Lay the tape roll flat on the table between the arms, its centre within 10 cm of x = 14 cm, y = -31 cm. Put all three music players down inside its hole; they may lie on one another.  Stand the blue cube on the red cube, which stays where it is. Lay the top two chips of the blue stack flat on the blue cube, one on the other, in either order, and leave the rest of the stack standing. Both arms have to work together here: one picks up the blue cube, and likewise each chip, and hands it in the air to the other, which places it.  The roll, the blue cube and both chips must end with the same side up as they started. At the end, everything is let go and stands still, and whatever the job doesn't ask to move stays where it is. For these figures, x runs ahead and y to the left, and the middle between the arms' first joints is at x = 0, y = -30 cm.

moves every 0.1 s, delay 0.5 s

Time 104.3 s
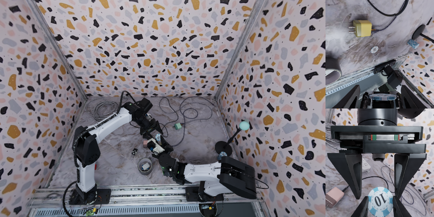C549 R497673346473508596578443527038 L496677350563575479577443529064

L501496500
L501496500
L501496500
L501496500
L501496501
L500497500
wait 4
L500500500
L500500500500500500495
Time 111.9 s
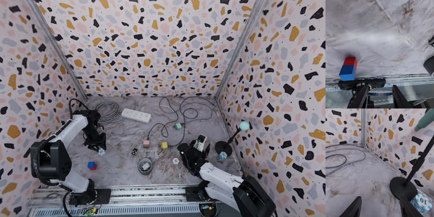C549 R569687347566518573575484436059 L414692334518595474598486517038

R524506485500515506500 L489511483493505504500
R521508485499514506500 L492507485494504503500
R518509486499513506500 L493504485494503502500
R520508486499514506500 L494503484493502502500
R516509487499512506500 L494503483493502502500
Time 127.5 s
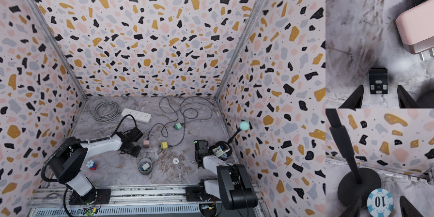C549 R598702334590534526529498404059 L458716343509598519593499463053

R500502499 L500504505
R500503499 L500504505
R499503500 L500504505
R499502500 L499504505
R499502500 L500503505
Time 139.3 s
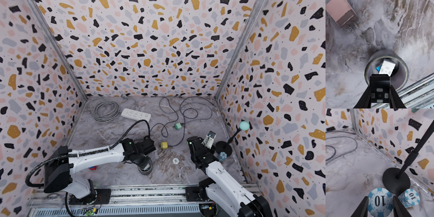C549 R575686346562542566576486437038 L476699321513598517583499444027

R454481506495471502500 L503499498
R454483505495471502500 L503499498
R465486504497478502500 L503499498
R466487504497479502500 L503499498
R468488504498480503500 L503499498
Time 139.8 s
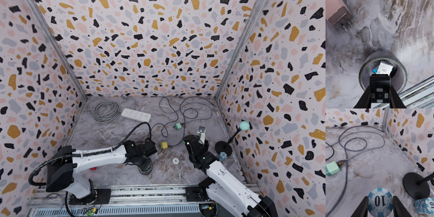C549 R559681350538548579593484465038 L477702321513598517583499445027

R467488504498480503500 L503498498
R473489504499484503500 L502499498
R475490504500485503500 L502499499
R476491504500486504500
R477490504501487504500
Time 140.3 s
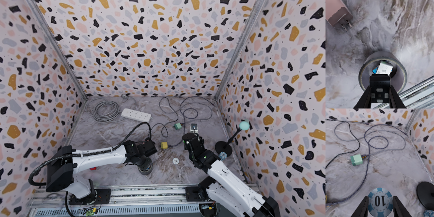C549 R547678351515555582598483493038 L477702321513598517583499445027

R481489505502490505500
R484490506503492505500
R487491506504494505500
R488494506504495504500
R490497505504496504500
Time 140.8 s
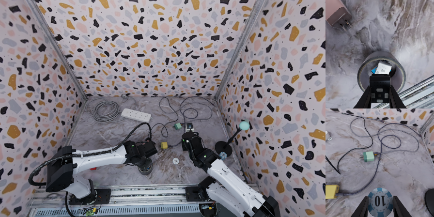C549 R542679351504559581598483507038 L478702321513598518583499445027

R491498505503497503500
R492498504503497503500
R491495504503497503500
R492494504503497504500
R493494504503497503500
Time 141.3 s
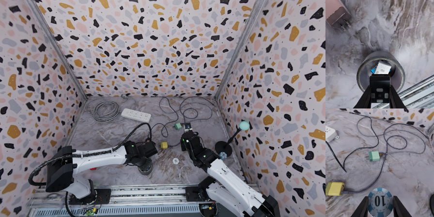C549 R540679352499559581598484512038 L478702320513597518583499445027

R493494504503497503500
R492494504503497503500
R492494503503497503500
R492494503503497503500
R493494504503497503500
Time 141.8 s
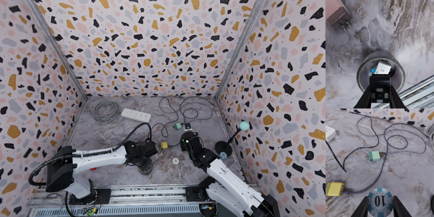C549 R539680352499559581598484512038 L478702320513597518584499445027

R493495504503497503500
R493495504503497503500
R492495503503497503500
R492495503503497503500 L501506501
R493495503503497503500 L501514501
R493495503503497503500 L500520500
R493494503503497503500 L498525499
R493494503503497503500 L498522499
R493494503503497503500 L500517500
R493494503503497503500 L500513500
R493494503503497503500 L499510500
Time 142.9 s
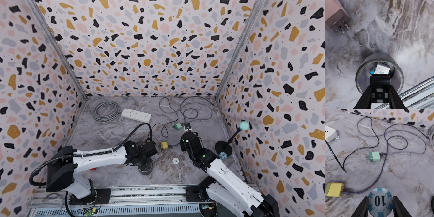C549 R539680352499559581598484512038 L479703321515597518583498445027

R493494503503497503500 L498508499500501501514
R494494503502498503500 L497507499500501501510
R495495502502498503500 L497506499500501502506
R497497501 L496506498
R498497501 L495506498
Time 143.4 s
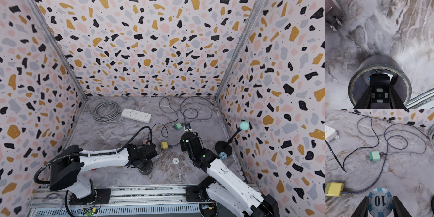C549 R539680352499559581598484512038 L479709321514597518584498445027

R499498500 L495505498
L496495499
L496485499499500501500
L499471504496497499500
L503459510494493495500
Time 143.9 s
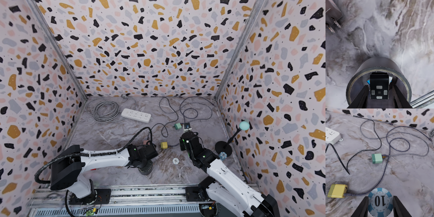C549 R538679353496557582598487514038 L479710321515597519583498445038

L504459510493492494500
L501461512489489492500
L499463511485488492500
L498473507487491493500
L500478508485490493526
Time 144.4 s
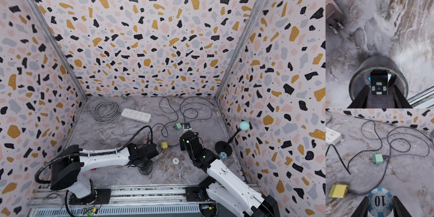C549 R538679353495557582598487515038 L480706322515597518584498445038

L501486507481490493526
R494500501502499498500 L505486516478488491515
R489500501505497497500 L507486520478487489500
R479499502510494494500 L509486519478487488500
R473498503513493492500 L511485518477487488500
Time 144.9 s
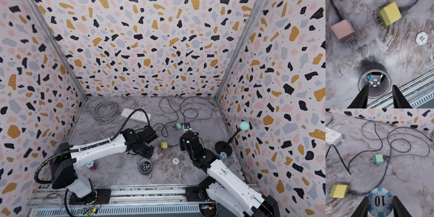C549 R537679353495557582598487515038 L484690330525596513589482459048

R467494503517493490500 L512479519478486487500
R466490503520493490500 L512475519478485487500
R465486500522494490500 L509473517477486487500
R466484498524494490500 L508473516477486487500
R464481495524495491500 L507478515476486487500
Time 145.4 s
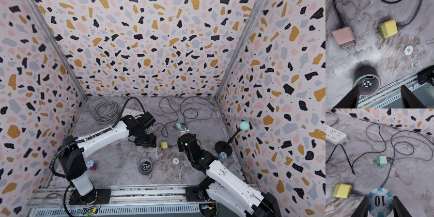C549 R531680352490552585596483522038 L487684341536593499591464481063

R465480493524495492500 L505482512475487487500
R477480496519499495500 L504489504480491490500
R481479495517500497500 L503494499483494492500
R484480494515500497500 L503497495486496493500
R481485491514498496500 L504498497488497493500
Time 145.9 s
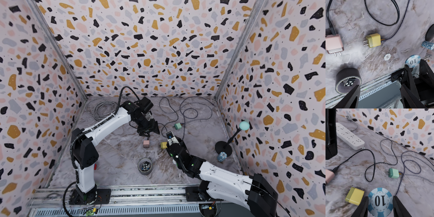C549 R516681349482537591588465532038 L491675353551586491586450505063

R486490492511499496500 L502499500490497494500
R489490496509500497500 L502502498493498495500
R490490498508501498500 L503504496494499496500
R490492499507501498500 L503506494495500497500
R491494499505501498500 L503504493496500497500
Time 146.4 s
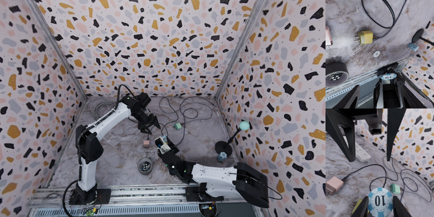C549 R505677345475519595582451531038 L493673356560578483580444523063

R493493502504501499500 L503501494497500497500
R495493505 L502498495497500496500
R494493507 L502494496498501496500
R494493508 L501494495498501496500
R494493507 L501494495498501496500
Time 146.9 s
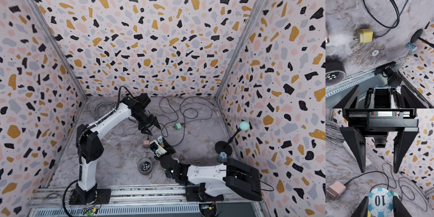C549 R500675344473511596578444529038 L493675356561577480578445528063

R494493505 L501494495498501496500
R495494503 L501494494498501497500
R495495503 L500494494498501497500
R495495503 L500494494497501497500
R495495503 L500494494497501497500
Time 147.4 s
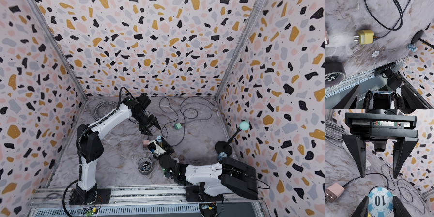C549 R499675345473509596577442527038 L494676356561577480578445529063

R495495502 L500494494498501497500
R495495502 L500494494498501497500
R496496502 L500494494498501497500
R497497502 L500494494497501497500
R497497502 L500494494498501497500
R497497502 L500495494498501497500
R497497501 L500495495498501497500
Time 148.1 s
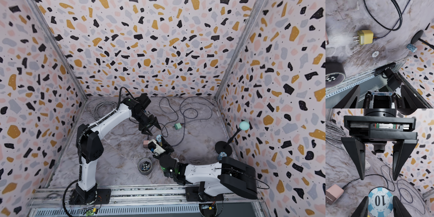C549 R498674345473509596577442527038 L494676356561576481578445529063

R497497501 L500494495498501497500
R497497501 L500493496499501497500
R498498501 L500494496499501497500
R498498501 L500494496
R498499501 L500494496
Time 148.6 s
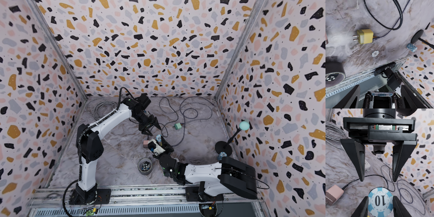C549 R498674345473509596577442527038 L494676356562576480578445529063

R498499501 L500494496
R498499501 L500494496
R498498501 L500494497
R498498501 L500493498
R498499501 L500494498
L499496499
L499496499
L499497499
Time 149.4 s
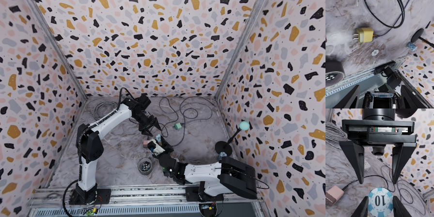C549 R498673345473509596577443527038 L494676355563575478577444530063

R499498500 L499497499
L499497499
L499497499
L499497499
L499497499
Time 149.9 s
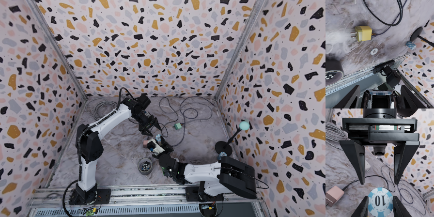C549 R498673346473509596577443527038 L494676355563574478577443529063

L500497499
L500497499
L500497500
L502498496
L504499493
L504499492
L506499492
L506499493
L505499494
L504498495
L504498496
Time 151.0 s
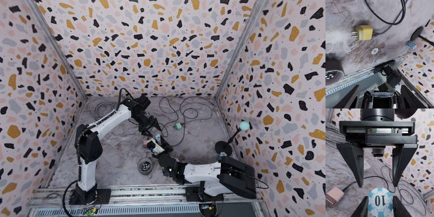C549 R497673346473508596578443527038 L494676353563574478577443529063

L503499497
L503499497
L502499498
L501498499
hold
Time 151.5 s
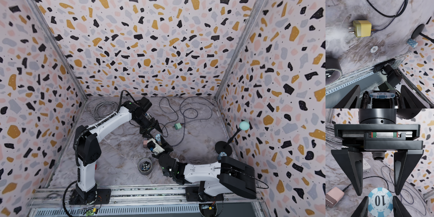C549 R497673346473508596578443527038 L496676350563574477577443529063

hold
hold
hold
hold
hold
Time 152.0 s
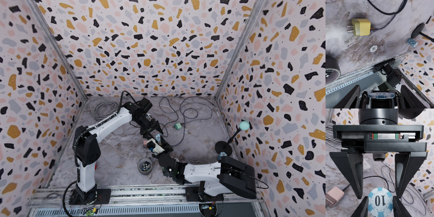C549 R497673346473509596578443527038 L497677349564574478577443529063

hold
L500502501
hold
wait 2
L500501500
L500500500
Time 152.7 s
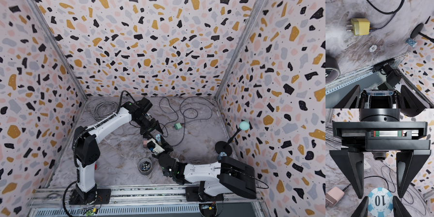C549 R497673346473509596578443527038 L497676349564574478576442529063

L500500500500500500495
L500500500500500500495
L500500500500500500491
L500500500500500500491
L500500500500500500491
L500500500500500500491
L500500500500500500491
L500500500500500500491
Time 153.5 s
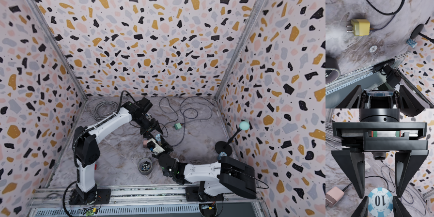C549 R497673346473509596578443527038 L497676350564574479577443529058

L500500500500500500491
L500500500500500500491
L500500500500500500491
L500500500500500500495
L500500500500500500495
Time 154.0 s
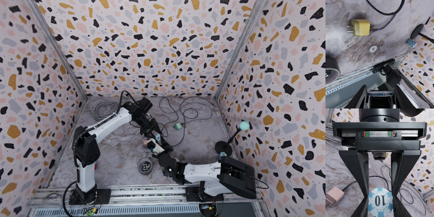C549 R497673346473509596578443527038 L497676350564574479577443529042

L500500500500500500495
L500500500500500500506
hold
hold
R500500500500500500522
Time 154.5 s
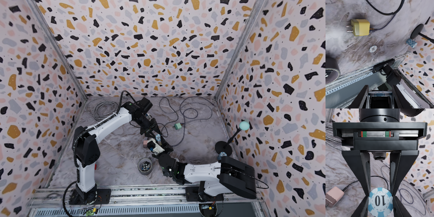C549 R497673346474509596578443527038 L497676350564574479577442529037

R500500500500500500522
R500500500500500500514
hold
hold
hold
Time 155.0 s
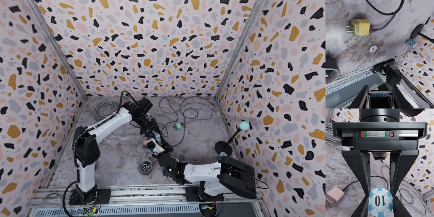C549 R497673346474509596578443527046 L497676350564574479577443529037

R506502496499500501500 L494498508
R512504491498501502500 L489496515
R521506497494504504500 L475498512500501503500
R528513504490505504500 L463504508500502507500
R528518509488506502500 L459512501498503509500
R529521511486506502500 L456514493498504510500
R526522510484504502500 L454514488498505510500
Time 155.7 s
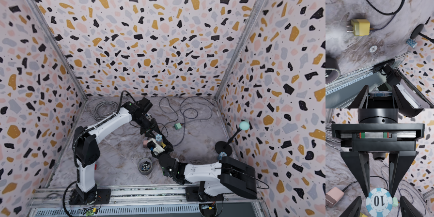C549 R498671345474508596579445526059 L496675350564574479577442528037

R525519510483504503500 L451511487499505510500
R525515508483503505500 L451510488500505510500
R525516506483503505500 L450512487500505510500
R526518504482503505500 L451514486499505510500
R525518502482503505500 L451514486498505509500
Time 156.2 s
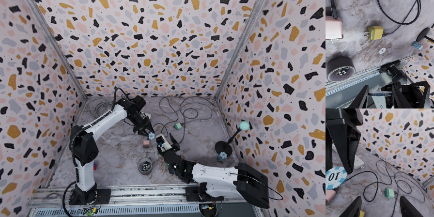C549 R509671348482514597586454523059 L485677352558578478581448528037

R524517500482503505500 L451513486499504509500
R524516499482503505500 L452513486499504509500
R523516497482503506500 L451511485499505509500
R521515496482503506500 L451510486499505509500
R519514494482503506500 L451510485499505509500
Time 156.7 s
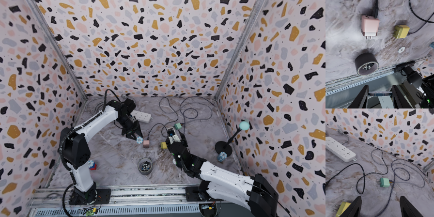C549 R521672353489528595592466520059 L468681348548584476587457525037

R514514493484502505500 L450509484498505510500
R510514493485501505500 L450507483499505510500
R507515492487500504500 L450506483498505510500
R504515494490500503500 L450506481498506511500
R501516495493499502500 L450506481497506511500
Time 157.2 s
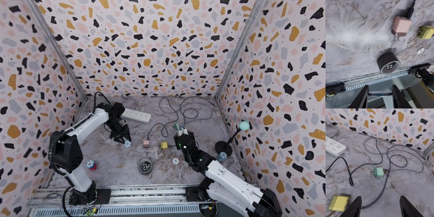C549 R533673355495543590596478515059 L450686344540589476591465522037

R499517496495498501500 L451506480496506511500
R499515497496498501500 L451507478494506511500
R499514497496498500500 L451507475493506511500
R499513497496499500500 L453508473492506510500
R499512497497499500500 L454508470491507509500
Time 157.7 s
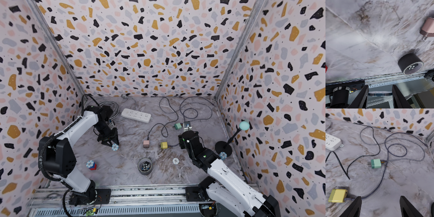C549 R538675354497553584598485513060 L432688340529593478595475519037

R499512497497499500500 L458509470490507508500
R499512497497499499500 L463508471489507507500
R499512498497499499500 L470506475490506506500
R499512498497499499500 L476505477491505504500
R500512498497499499500 L481504479491504503500
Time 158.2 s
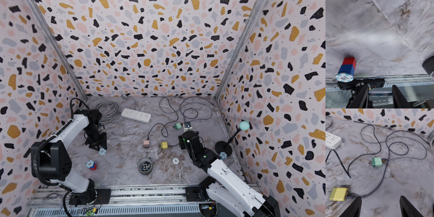C549 R538676353496555584598487514060 L415692334517595475598487517037

R499512498497499499500 L484504481492504502500
R499512498497499499500 L487503484493503502500
R499512498497499499500 L488503485493503501500
R500512498497499499500 L491504488494502501500
R500512498497499499500 L493506490495502501500
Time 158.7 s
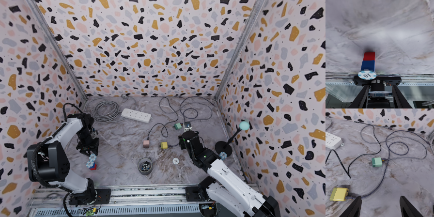C549 R538676353496555584598487513060 L404695327509594468599495513037

R499511498497499499500 L495507492496501500500
R498509498497499499500 L496507493496501500500
R498509498497499499500 L496504494496500500500
R499509498 L496502494496500500500
R500509499 L497500493496500500500
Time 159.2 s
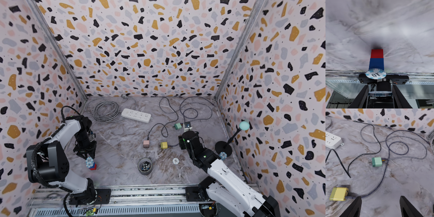C549 R538676353496555584598487513060 L400697324506593464599498511037

R500509499 L497500493495500500500
R499508498 L497500492495500500500
R498509498497498499500 L497500492495500500500
R499509498 L497500492495500500500
R499509498 L497500492495500500500
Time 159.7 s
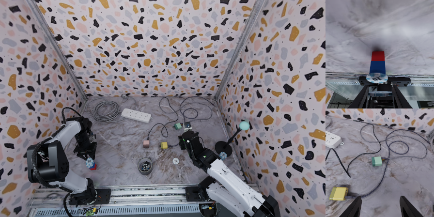C549 R538677353496555583598487513060 L400699324506593465599498510037

R499508498 L497500493495500500500
R499508498 L498500493495500499500
R499508498 L499500493495501499500
R499508498 L500500493495501499500
R499508498 L500500493495501499500
R499508498 L500500493495500499500
R499508498 L500500494495500499500
R499508498 L501500493495500499500
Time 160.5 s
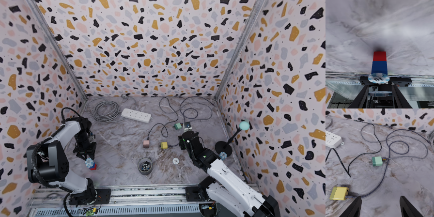C549 R538677353496555583598487514060 L399699323505593465599498510037

R500508498 L501500494495500499500
R500508499 L501500493495500499500
R501506499 L500499493495500499500
R501505499 L501500493495500499500
R501504499 L501500493495500499500
R501504499 L500500494495500499500
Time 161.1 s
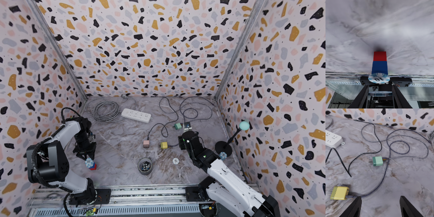C549 R537677353495556583598487514060 L399699323505593465599498510037

R501504499 L500500494495500499500
R501503499 L501500494495500499500
R501502499 L501500494495500499500
R501501500 L500500494495500499500
L500499494496500499500
L500502494496500499500
L499505495495500499500
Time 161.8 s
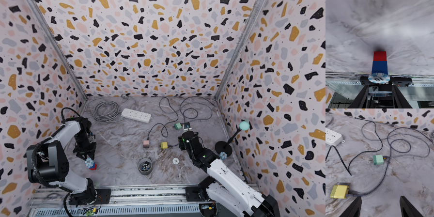C549 R537678353495557582598487515060 L399699323505593465599498510037

L499507495496500499500
L499508497496500499500
L499509497497500500500
L499508499
L499507498
L499505499
L500505498
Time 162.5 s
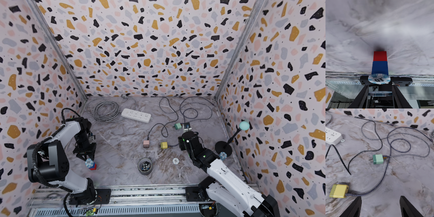C549 R537678353495557582598487515060 L399700322506593463599498510037

L500504498
L500503498497500499500
L500503498497500499500
L500503498497500499500
L500502498
